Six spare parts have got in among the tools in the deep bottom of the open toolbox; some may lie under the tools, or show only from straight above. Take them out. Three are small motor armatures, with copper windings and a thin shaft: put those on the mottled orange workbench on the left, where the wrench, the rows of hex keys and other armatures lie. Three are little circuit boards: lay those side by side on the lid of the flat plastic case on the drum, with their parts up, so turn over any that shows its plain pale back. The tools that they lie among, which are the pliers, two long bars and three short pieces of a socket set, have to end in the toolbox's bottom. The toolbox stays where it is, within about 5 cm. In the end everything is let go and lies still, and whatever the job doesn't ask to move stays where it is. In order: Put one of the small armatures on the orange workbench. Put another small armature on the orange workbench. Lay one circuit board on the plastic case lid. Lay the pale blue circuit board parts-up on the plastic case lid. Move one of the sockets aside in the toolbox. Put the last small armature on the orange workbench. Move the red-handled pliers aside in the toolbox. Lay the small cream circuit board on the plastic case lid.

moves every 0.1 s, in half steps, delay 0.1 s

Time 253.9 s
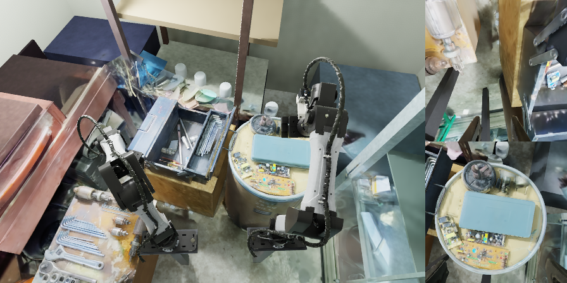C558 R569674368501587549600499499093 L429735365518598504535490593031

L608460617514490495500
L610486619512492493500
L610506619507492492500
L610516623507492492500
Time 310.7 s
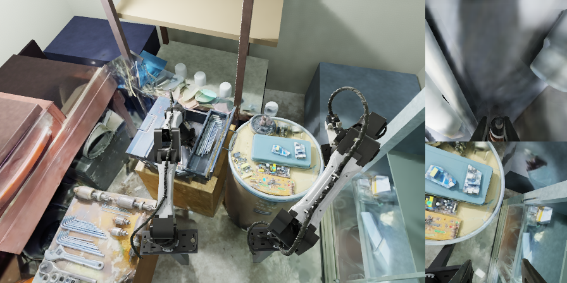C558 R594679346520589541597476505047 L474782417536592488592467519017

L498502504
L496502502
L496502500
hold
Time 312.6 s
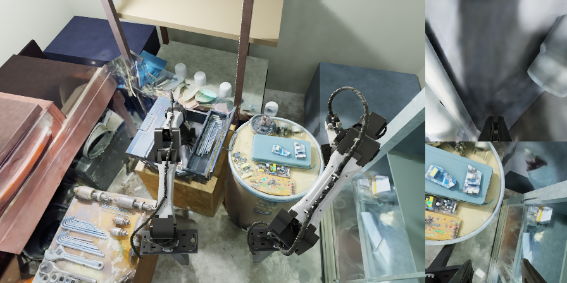C558 R594679346520589541597476505047 L474782418536593489592467519007

L480452507500508504494
L472432504500508506494
L468418496498510506494
L469398490501508508494
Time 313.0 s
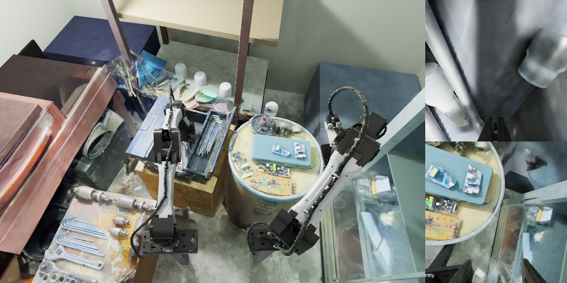C558 R594679346520589541597476505047 L471776421532594490594470515007

L473374490503508510494
L479350489507504510494
L484322499515502509494
L486304505522500507494
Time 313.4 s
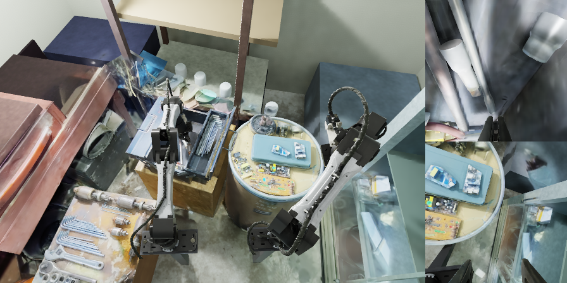C558 R594679346520589541597476505047 L467765419526596489596475513007

L488304503524498504494
L490322495522496503494
L489342487518494503494
L491386487512494501494
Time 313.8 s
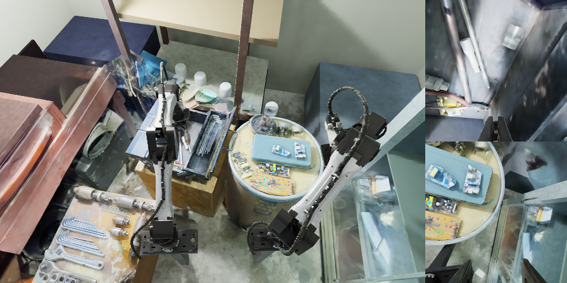C558 R594679346520589541597476505047 L466741421524597501597476511007

L493422488508494499494
L494444492506496500494
L494454494506496500494
L496452496506498498494
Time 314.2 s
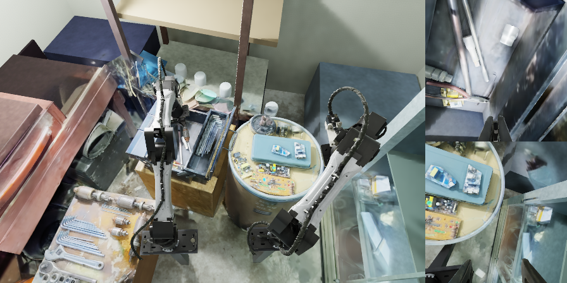C558 R594679346520589541597476505047 L466737420523597501597477511007

L496452496508498497494
L496452500508498497494
L498458502510498497494
L502476502
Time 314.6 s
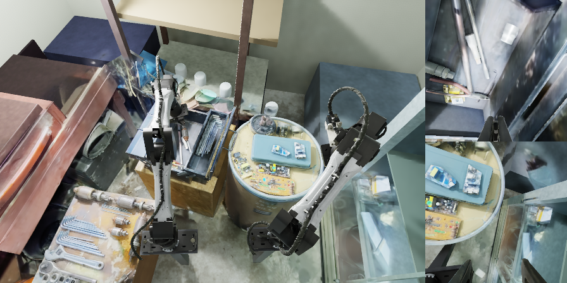C558 R594679346520589541597476505047 L465733419523597503596477512007

L504496502
L506512504
L504516502
L504516502
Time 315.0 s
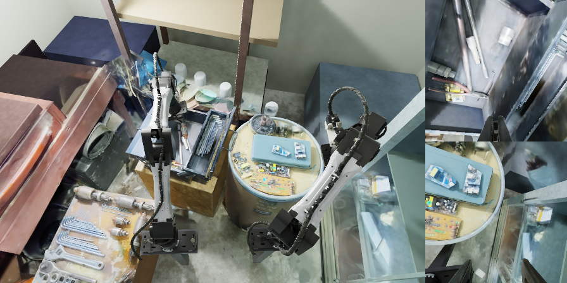C558 R594679346520589541597476505047 L465729419524597506596476512007

L502516502
L502512502
L502510504
L500510502
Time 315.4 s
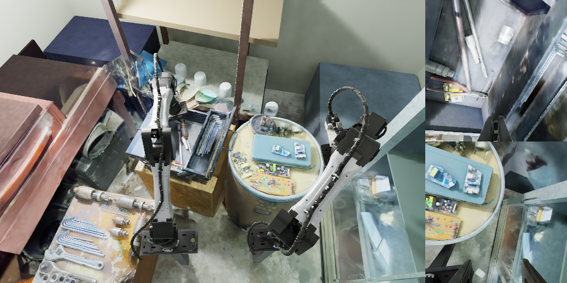C558 R594679346520589541597476505047 L465730419524597505596475512007

L500510502
L500510502
L500510500
L500508500
hold
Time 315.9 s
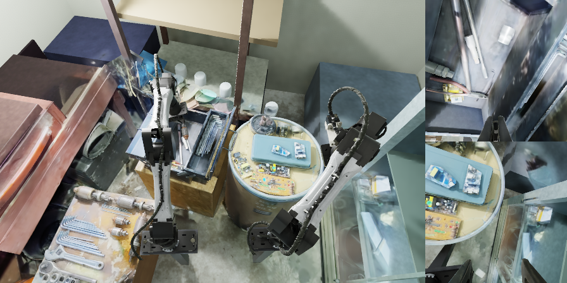C558 R594679346520589541597476505047 L465731419524597505596475512007

hold
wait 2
L474502464496490502494
L449504427492478505494
L419492393492464506494
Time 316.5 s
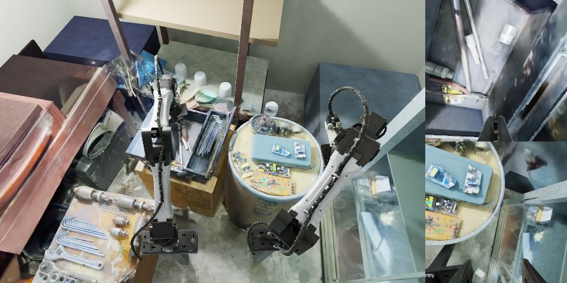C558 R594679346520589541597476505047 L464738412525597497596476517007

L397458398507456510494
L388446407515452513494
L390458403511454515494
L391480397505454514494
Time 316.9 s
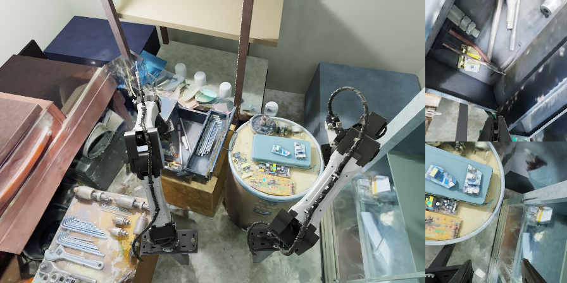C558 R594679346520589541597476505047 L450735394523597499590479537007

L393494391499456514494
L385504391497456512494
L377508396495458512494
L370518406495460510494
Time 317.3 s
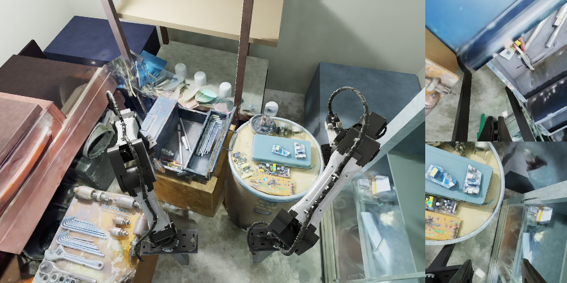C558 R594679346520589541597476505047 L430737374521598501576483563007

L368530410493464510494
L369538418493468508494
L369548420490472507494
L369560422486474503494
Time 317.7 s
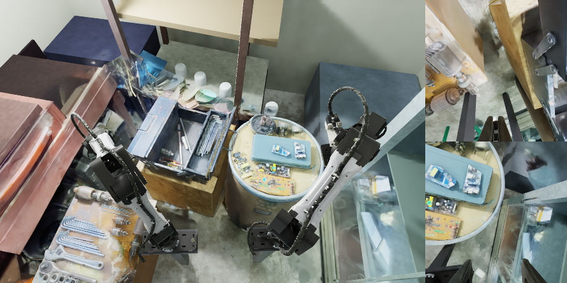C558 R594679346520589541597476505047 L408742360518598503558487580007

L367562422484474503494
L361556429486474505494
L361550429488474505494
L363550425486474503494
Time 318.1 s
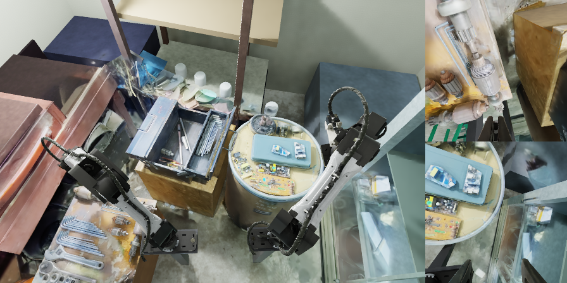C558 R594679346520589541597476505047 L385754349519598501541491591007

L367552420484472501494
L383568421484476499494
L403580422484476497494
L444588437486486493494
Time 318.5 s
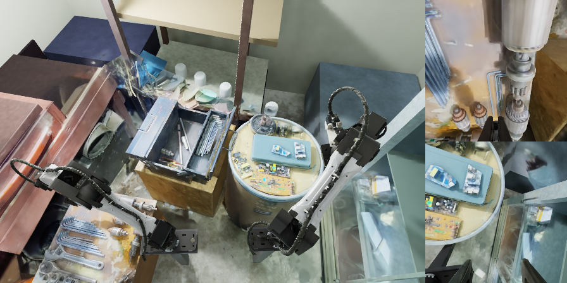C558 R594679346520589541597476505047 L362766338516599501525495597007

L473590456488492493494
L492570474490498497494
L497554486492502501494
L493538490494502502494
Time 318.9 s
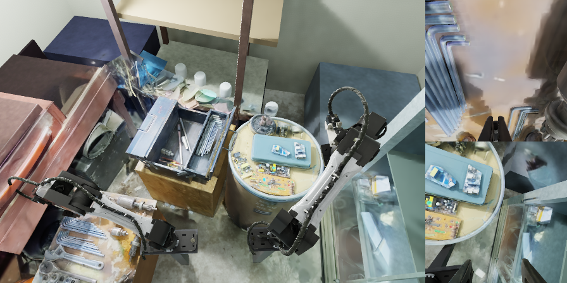C558 R594679346520589541597476505047 L359779333520598499520497598007

L495534490494502502494
L501526490494502500494
L503514488494502498494
L505504488492502499494
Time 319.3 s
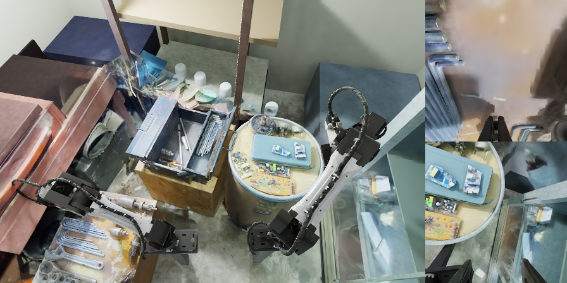C558 R594679346520589541597476505047 L358783333519598500520497598007

L503504488492502499494
L505504490492504499494
L503504488494502498494
L503504488494502498494
L503504490494502498494
L505504492
L504504494
